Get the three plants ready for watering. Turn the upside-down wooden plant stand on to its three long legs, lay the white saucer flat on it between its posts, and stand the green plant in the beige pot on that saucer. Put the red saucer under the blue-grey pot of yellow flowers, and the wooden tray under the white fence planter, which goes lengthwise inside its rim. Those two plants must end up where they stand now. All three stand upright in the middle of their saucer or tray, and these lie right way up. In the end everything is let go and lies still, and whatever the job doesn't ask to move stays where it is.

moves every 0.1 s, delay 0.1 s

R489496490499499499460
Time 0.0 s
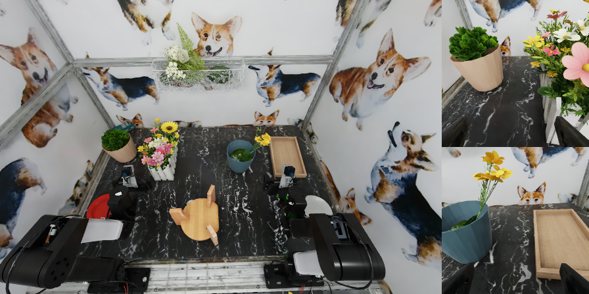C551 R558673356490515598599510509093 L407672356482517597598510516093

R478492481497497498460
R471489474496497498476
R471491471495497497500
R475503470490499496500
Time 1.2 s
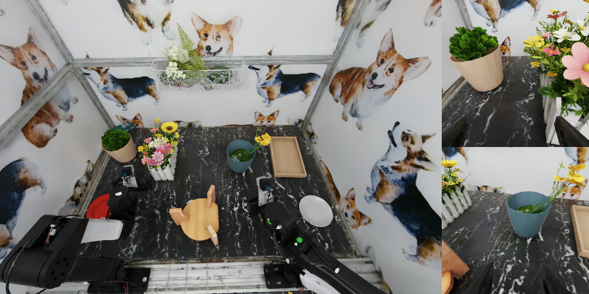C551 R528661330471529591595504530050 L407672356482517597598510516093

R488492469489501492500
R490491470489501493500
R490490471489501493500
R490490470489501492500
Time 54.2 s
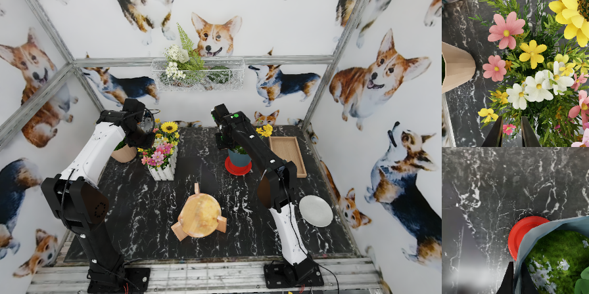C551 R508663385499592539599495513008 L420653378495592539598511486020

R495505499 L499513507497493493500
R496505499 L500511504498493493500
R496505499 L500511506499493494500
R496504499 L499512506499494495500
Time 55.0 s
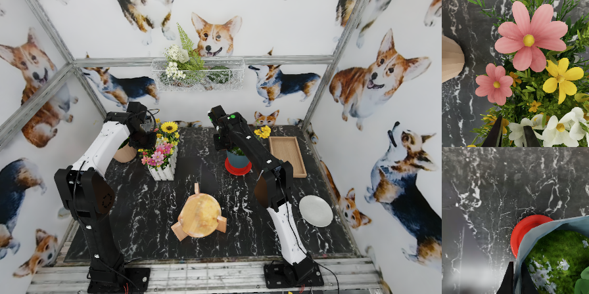C551 R506665384501592538599495511008 L419662382498594534600502500020

L500509506500497496500
L499507504500498497500
L499507502
L499505501
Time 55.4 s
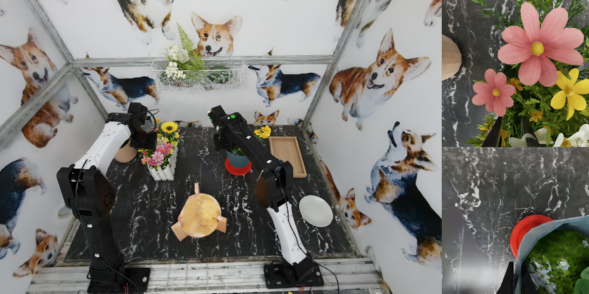C551 R506665384501592538599494511008 L419664384499594534600500503020

L500503501
L500503500
L500503500
L500503500
L500503500
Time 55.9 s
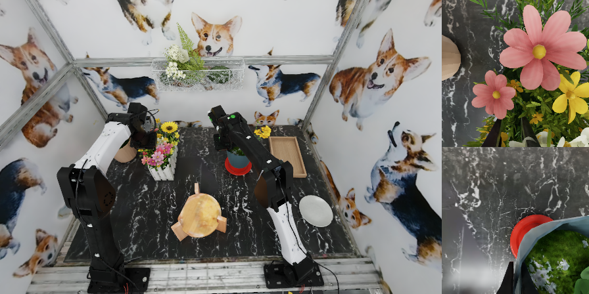C551 R506665384501592538599494511008 L419664384500594535600499504020

L500503499
L500503499
L500502499
hold
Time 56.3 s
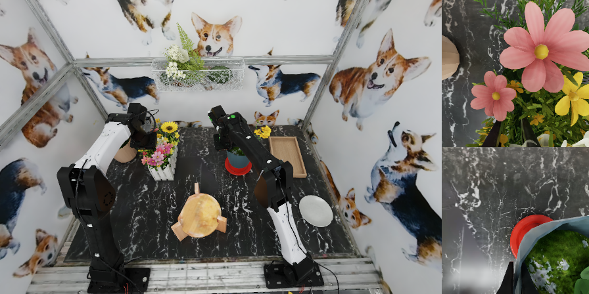C551 R506665384501592538599494511008 L419665384500594534600498504020

hold
hold
R500506501 L500500499500500500520
R500511501 L500500499500500500520
R500515502501500501493 L499500500500500500511
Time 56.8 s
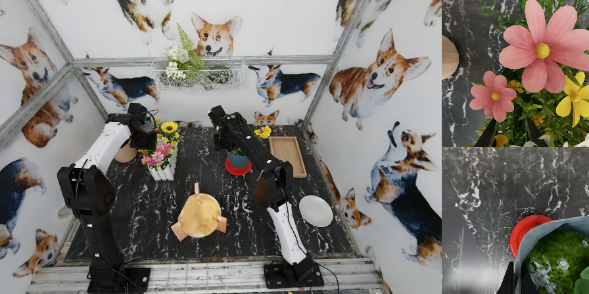C551 R506665384501592538599494511008 L419665384500594534600498504034

R501513501
R500505503503501503493
R499493504505501504493
R498489504505500505493 L501498501
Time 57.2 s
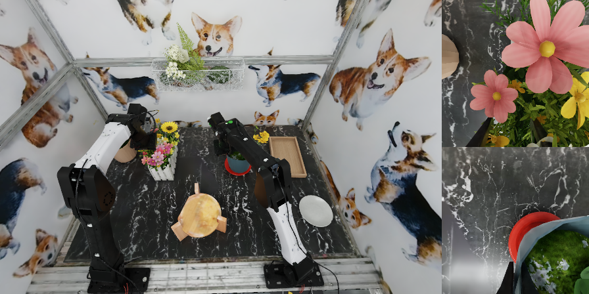C551 R506674384503594535599493511008 L419665384500594534600498504039

R498492501504500504493 L501498500
R499495500503500504493
R499495500503500503493
R499495500502500503493
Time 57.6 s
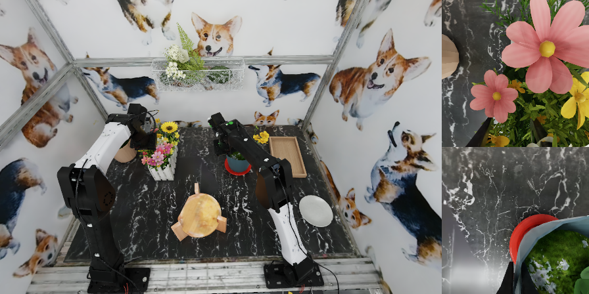C551 R506674385502593537599494511008 L419665384500594534600498504039

R499495500502500503493
R499495500501500503493
R499495499
R499495498
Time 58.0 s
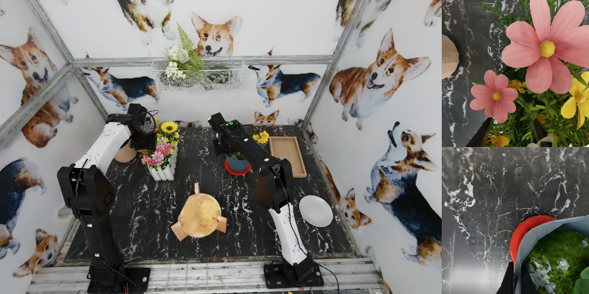C551 R506674385502592538599494511008 L419665384500594534600498504039

R499495498
R500495499
R500496499
R500496499
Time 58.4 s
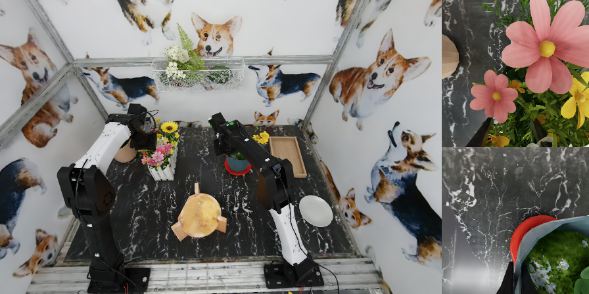C551 R506674385500592539599495511008 L419665384500594534600498504039

R499497499
R500497500
R500497500
R500497500
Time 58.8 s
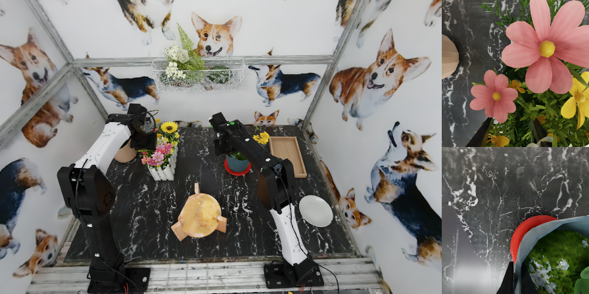C551 R506673385499592538599497511008 L419665384500594534600498504039

R500498500
R500498500
R500498500
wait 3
R501499501501500499533
R501499501501500499533
